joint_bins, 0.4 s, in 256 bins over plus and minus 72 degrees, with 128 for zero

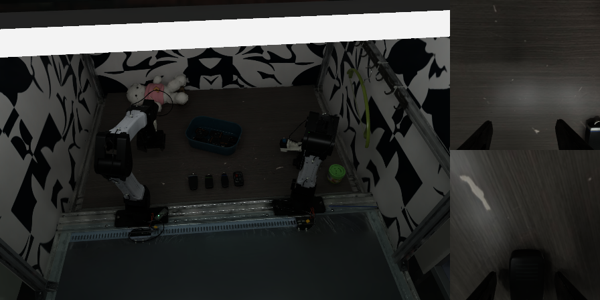R joints -22 85 42 -49 -10 -91, 209 -357 19, 5 17 -98, 93 -36 -1, 58. L joints -13 77 58 -59 -2 -11, 255 258 108, 19 0 -98, 0 -100 0, 65. Camera -668 36 1138, 65 -5 -75, -8 -100 0

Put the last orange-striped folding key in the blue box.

128 128 128 128 128 128 0 128 128 128 128 128 128 179
